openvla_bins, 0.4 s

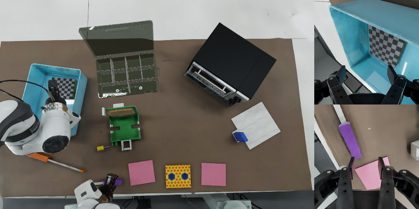R -189 345 761, 10 1 99, 20 -98 -1, 44. L -453 -67 767, -42 -55 72, -12 82 56, 80. Camera 877, 1 -14 -99

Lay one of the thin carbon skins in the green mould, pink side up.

142 115 126 146 150 162 128 128 126 107 128 128 128 232
